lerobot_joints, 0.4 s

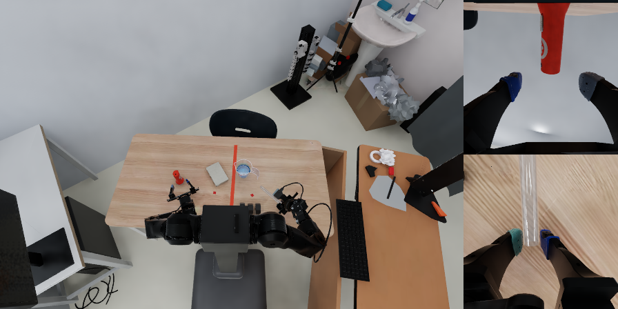R joints -6 53 -19 77 18 32 -16, 220 -266 40, 37 25 -90, 72 -69 10, 18. L joints -18 -42 76 75 77 -38 63, 301 265 102, 91 39 -16, -39 92 -1, 70. Camera -163 -38 1292, 47 3 -88, 2 -100 -2
{"right_j1.pos": -5.9, "right_j2.pos": 52.6, "right_j3.pos": -18.7, "right_j4.pos": 76.6, "right_j5.pos": 18.1, "right_j6.pos": 31.7, "right_j7.pos": -16.2, "right_grip.pos": 19, "left_j1.pos": -17.5, "left_j2.pos": -42.4, "left_j3.pos": 75.6, "left_j4.pos": 74.9, "left_j5.pos": 77.3, "left_j6.pos": -38.2, "left_j7.pos": 63.3, "left_grip.pos": 73}

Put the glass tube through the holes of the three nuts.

{"right_j1.pos": 2.5, "right_j2.pos": 61.2, "right_j3.pos": -32.8, "right_j4.pos": 65.9, "right_j5.pos": 2.2, "right_j6.pos": 37.0, "right_j7.pos": 9.3, "right_grip.pos": 0, "left_j1.pos": -17.5, "left_j2.pos": -42.4, "left_j3.pos": 75.6, "left_j4.pos": 74.9, "left_j5.pos": 77.3, "left_j6.pos": -38.2, "left_j7.pos": 63.3, "left_grip.pos": 74}
